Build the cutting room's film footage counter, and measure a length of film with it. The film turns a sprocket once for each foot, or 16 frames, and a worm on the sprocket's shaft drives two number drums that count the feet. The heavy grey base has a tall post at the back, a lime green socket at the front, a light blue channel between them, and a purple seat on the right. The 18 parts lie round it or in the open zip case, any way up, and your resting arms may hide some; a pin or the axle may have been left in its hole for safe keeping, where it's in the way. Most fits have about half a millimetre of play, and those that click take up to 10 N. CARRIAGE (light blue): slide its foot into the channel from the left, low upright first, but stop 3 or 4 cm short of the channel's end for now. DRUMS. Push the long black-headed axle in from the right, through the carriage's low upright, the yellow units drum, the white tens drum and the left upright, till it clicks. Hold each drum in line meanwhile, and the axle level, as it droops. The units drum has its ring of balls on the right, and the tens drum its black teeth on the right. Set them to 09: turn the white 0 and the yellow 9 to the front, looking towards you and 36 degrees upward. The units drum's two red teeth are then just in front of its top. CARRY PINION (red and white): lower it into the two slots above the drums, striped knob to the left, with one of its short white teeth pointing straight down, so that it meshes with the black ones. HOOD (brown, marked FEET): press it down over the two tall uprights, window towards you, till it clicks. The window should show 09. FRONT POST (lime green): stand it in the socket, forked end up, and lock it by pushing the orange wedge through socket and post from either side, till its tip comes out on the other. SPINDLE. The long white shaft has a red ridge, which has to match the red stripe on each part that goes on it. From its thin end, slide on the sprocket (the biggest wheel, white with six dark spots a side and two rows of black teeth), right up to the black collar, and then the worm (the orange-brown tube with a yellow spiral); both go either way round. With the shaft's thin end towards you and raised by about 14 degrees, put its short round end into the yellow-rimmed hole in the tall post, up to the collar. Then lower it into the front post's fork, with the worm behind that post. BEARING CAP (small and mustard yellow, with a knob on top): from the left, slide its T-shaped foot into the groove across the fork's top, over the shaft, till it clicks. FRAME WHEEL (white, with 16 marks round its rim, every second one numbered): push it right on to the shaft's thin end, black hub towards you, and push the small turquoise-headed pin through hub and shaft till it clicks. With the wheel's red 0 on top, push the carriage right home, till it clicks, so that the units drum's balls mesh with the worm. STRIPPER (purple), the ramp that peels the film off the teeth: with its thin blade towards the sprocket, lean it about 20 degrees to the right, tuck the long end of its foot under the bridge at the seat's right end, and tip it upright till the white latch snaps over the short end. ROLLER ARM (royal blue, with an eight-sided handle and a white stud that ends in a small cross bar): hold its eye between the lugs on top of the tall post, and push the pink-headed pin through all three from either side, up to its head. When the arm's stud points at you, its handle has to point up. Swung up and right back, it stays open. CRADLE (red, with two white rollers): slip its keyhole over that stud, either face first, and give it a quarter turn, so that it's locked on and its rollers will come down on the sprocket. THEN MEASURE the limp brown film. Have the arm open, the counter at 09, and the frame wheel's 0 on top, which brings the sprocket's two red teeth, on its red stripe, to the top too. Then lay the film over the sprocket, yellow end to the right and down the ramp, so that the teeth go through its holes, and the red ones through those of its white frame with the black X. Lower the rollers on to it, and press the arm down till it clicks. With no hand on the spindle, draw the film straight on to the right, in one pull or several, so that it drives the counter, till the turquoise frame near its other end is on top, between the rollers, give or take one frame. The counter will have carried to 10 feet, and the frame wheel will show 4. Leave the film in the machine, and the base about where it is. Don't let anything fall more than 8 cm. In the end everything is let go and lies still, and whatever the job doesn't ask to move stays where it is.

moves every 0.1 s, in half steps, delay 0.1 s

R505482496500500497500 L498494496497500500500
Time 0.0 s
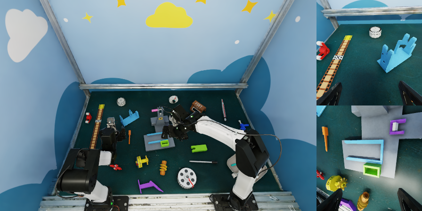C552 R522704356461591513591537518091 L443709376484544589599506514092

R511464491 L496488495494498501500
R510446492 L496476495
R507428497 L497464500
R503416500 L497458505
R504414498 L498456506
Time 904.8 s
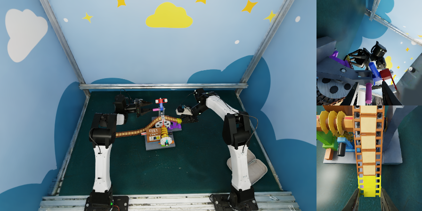C552 R543711388434575491483497599034 L499693404599502514495411546036

L508494506507500497500
L508488506508500499500
L507486507511498498500
L507486507513498499500
L507486507513498499500
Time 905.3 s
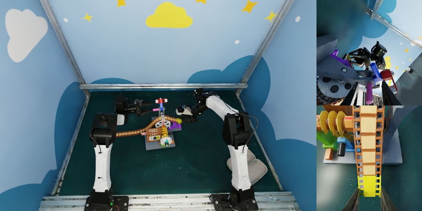C552 R543711388434575491483497599034 L499694404599502513495412548036

L507490507510498500500
L505494506507498500500
L502498504
hold
L498502503
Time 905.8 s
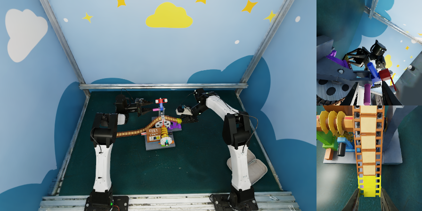C552 R543711388434575491483497599034 L500692404599501513495411545036

hold
hold
hold
L517502507500498500500
L534502514498496499500
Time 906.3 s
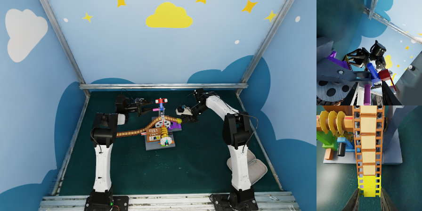C552 R543711388434575491483497599034 L500693405599501514495410543036

L550502513
L555500509
L537500507
L526494508494498501500
L519494508492500501500
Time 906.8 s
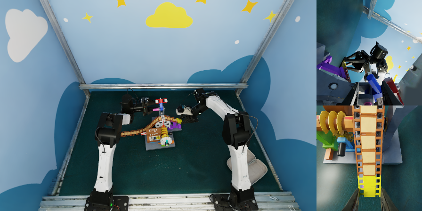C552 R543711388434575491483497599034 L509693406599501514495409542036

L517494507492500501500
L512480504496500499500
L507468500498500499500
L502470501
L500470500
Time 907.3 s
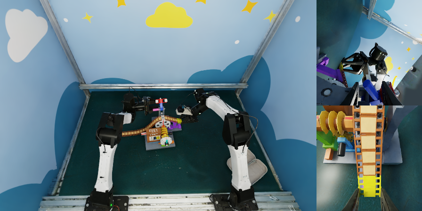C552 R543711388434575491483497599034 L511692407599501514495410543036

L500470500
L500472500
L500472500
L500472500
L501472498
L500474497
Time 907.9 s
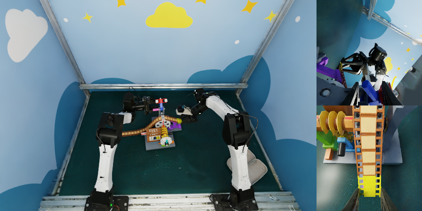C552 R543711388434575491483497599034 L511691408599501514495411545036

L500476497
L500484500
L500494500
hold
hold
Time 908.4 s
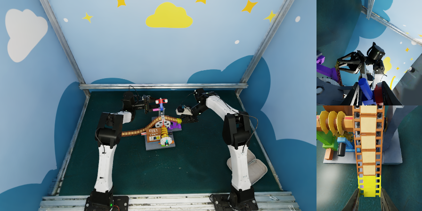C552 R543711388434575491483497599034 L511688407599501514494411545036

L500498500502500501464
L500496500502500501465
L500496500503500500486
L500500500503500500488
L500500500503500500488
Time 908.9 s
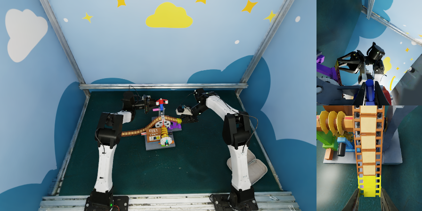C552 R543711388434575491483497599034 L511688407599501514494411545013

L500500500503500500488
hold
hold
hold
hold
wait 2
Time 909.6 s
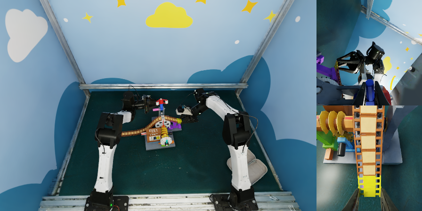C552 R543711388434575491483497599034 L511688407599501514494410544013

hold
L500500500515500503490
L500496500528500505490
L500490497541500507490
L501488496546500508490
L501488496550498509490
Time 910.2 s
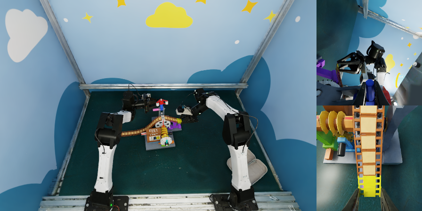C552 R543711388434575491483497599034 L511686407599500514496404528013

L500486493552498510490
L500488493552498510490
L501488491552496510490
L500490490549496510490
L500490490549494510490
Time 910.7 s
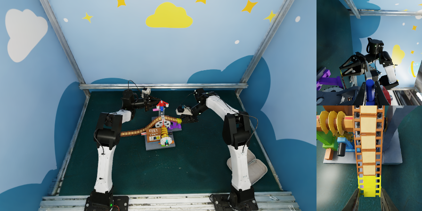C552 R543711388434575491483497599034 L512682405599500512501400494013

L501492488549494510490
L501492488550494509490
L501494488550494509490
L502494487550494509490
L500494486552494510490
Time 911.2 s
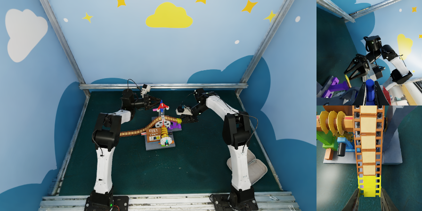C552 R543711388434575491483497599034 L512679403599500513505407463013

L502494484554494511490
L502496484555494509490
L502496484552494510490
L502498484552496510490
L502498484553496508490
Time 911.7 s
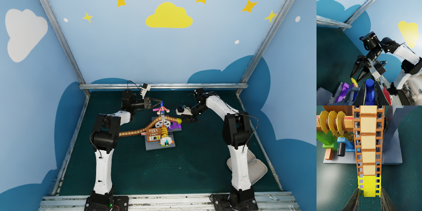C552 R543711388434575491483497599034 L513678399599501513509425435013

L502500484549494507490
L503500482546494508490
L502502484541494507490
L502502487537496507490
L501504488533496506490
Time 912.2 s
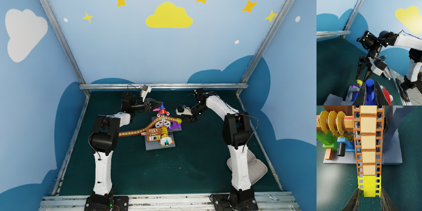C552 R543711388434575491483497599034 L513677396599501514512445417013

L501504488531496505490
L501504488531496505490
L502504490531496505490
L501504491529496504490
L501506491529494504490
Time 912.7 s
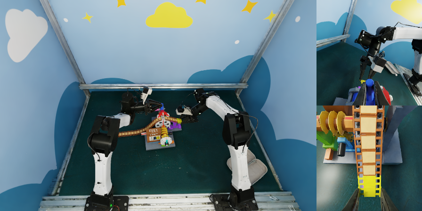C552 R543711388434575491483497599034 L513677394599501513513461409013

L502506490528494505490
L501506491528494505490
L501506491521494505490
L501508491517496504490
L501508496510496502490
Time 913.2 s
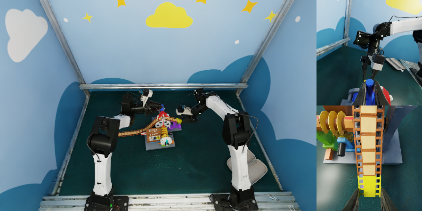C552 R543711388434575491483497599034 L514678392599501514513476404013

L501506498506496502490
L501506498
L501506498
L501506498
L500506500
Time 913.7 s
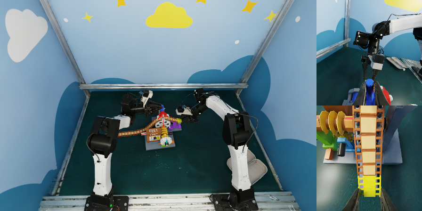C552 R543711388434575491483497599034 L514678391599501514514479403013

L500506500
L500506500
L500506500
L500506500
L500506500
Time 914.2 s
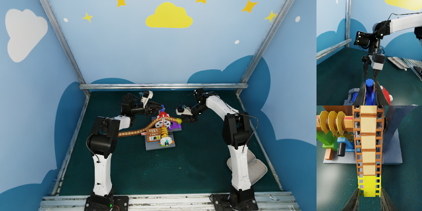C552 R543711388434575491483497599034 L514678391599501515515480403013

L500504500
L500504500
L500504497506500502490
L501504496516500502490
L501504496520500502490
L499502494520500502490
L499502494520500502490
L502504494519500504490
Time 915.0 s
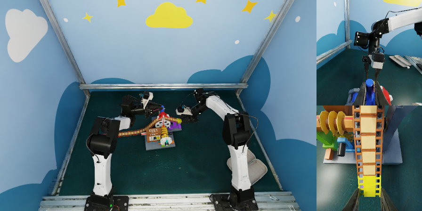C552 R543711388434575491483497599034 L514678390599500516516489402013

L500504493519500504490
L500504493519502504490
L502506490515502503490
L504510488512504504490
L502508490508504503490
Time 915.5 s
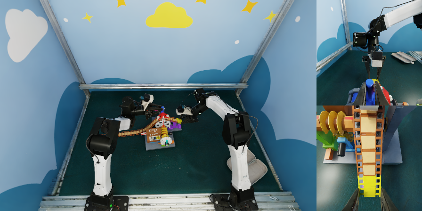C552 R543711388434575491483497599034 L514679389599501516516501401013

L502508490
L503506492
L502504494
L502504494
L502504494
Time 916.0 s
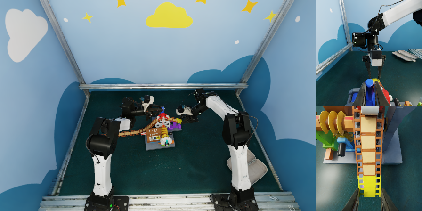C552 R543711388434575491483497599034 L514679389599501516516504401013

L502504494
L502504494
L502504494
L501504496
L501504496
L501504496
L501504496
L501504496
L501504496
L502504497
L502504497
L501504496
L501504496
L501502498
L500502500500500500490
L500506497497502500514
L502510494494504501512
L483488496494500501510
L464462506500492500500
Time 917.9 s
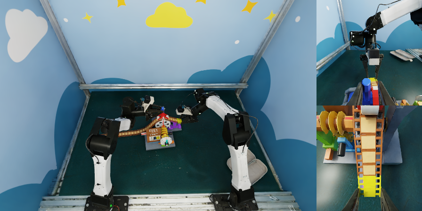C552 R543711388434575491483497599034 L515681387599502513513501401024

L453448511504486501500
L451440510509484501500
L453450504512474504500
L454470502511466508500
L454498482508456510500
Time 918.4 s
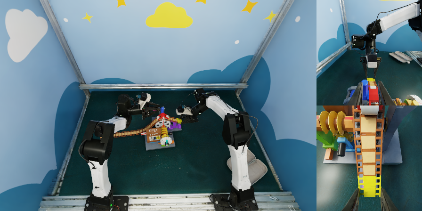C552 R543711388434575491483497599034 L509673384598504517517499402024

L452512471508450513500
L456514476509454511500
L458518480509454511500
L462524478509456511500
L461534465506454512500
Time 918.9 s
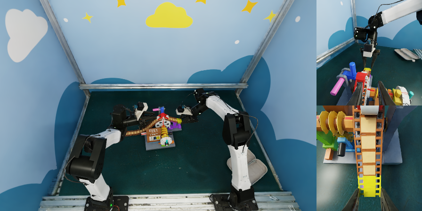C552 R543711388434575491483497599034 L503679372592513537537496407024

L470518484510464510500
L474514484511464508500
L472520480510464510500
L470530462508462510500
L476508486514468508500
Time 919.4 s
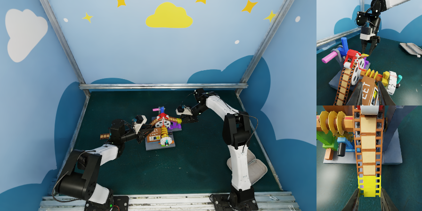C552 R543711388434575491483497599034 L500689359585522548551494414024

L473508490514466508500
L471516489511462508500
L472514488510466507500
L474506492510466507500
L473500500511466505500
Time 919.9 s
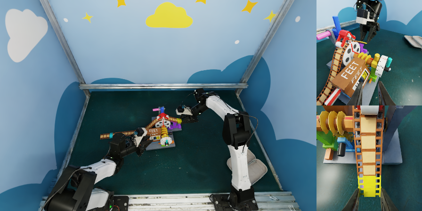C552 R543711388434575491483497599034 L498695350577528557560497420024

L473508496508468506500
L475506504507472505500
L479502509508474503500
L481496509508476503500
L484494506509478501500
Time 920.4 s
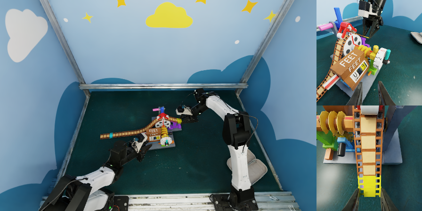C552 R543711388434575491483497599034 L498699345571531563566499425024

L484490508509480501500
L483492510507480500500
L484492513507482500500
L488488511508484499500
L490484510508484499500
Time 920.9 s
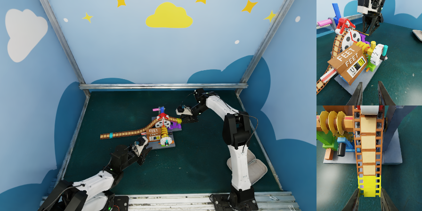C552 R543711388434575491483497599034 L498701342569533565569500427024

L491482513508486499500
L488482516510486497500
L485486521508486499500
L488486521508486499500
L488484521508486499500
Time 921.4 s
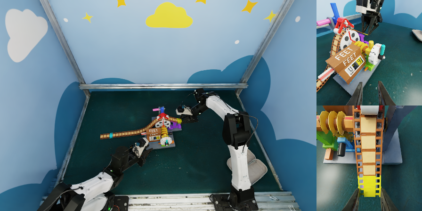C552 R543711388434575491483497599034 L498700341569532565569500427024

L488484521510488497500
L489484519510490497500
L492484514508492496500
L496486509507494497500
L498490506
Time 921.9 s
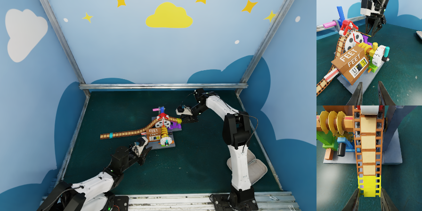C552 R543711388434575491483497599034 L497699343566530569572502431024

L499494502
hold
hold
hold
R523506499500498493490
R546512501502496487490
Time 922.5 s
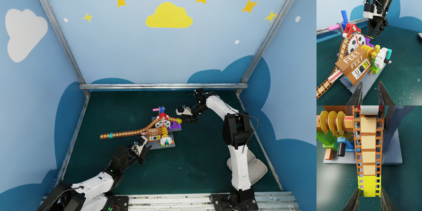C552 R543711388434575491483497599034 L497698344565529570573503432024

R563516501500496483490
R579520506502498480490
R585520511502500477490 L500504500
R584520513503500475490 L500504500
R581518513503498475490
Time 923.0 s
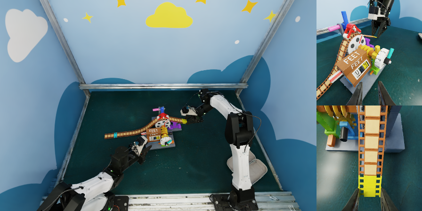C552 R554712389440579491483498599034 L497698344565528570573503432024

R581520510503498475490
R581522510502498477490
R583526507500498476490
R584526510500496476490
R584526510500496476490
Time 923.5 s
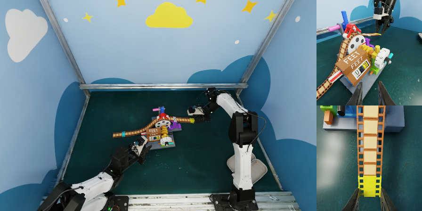C552 R567713391448585495483496598034 L497698344565529570573503432024

R585530508497496476490
R584536505496498475490
R585540504494498474490
R585538504494498474490
R585536504496498475490
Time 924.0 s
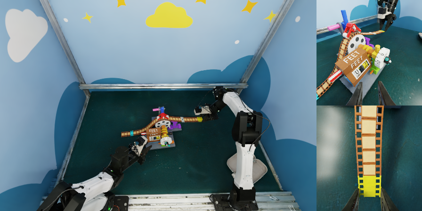C552 R580713394456590497483495598034 L497698344565529570573503432024

R585536504496498475490
R587536502493498475490
R587536505493498475490
R587534505493498475490
R588534501493498475490
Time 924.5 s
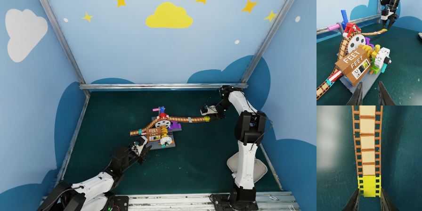C552 R593715397466594499483495598034 L497698344565529570573503432024

R586532499493496475490
R586534499493496475490
R587534502494496474490
R588534501493498475490
R588534501493498475490
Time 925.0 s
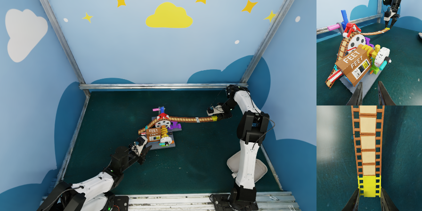C552 R606716399476597501482495598034 L497698344565529570573503432024

R588532501493498475490
R589532499493498475490
R587532498493498475490
R587532498493498475490
R587532498493498475490
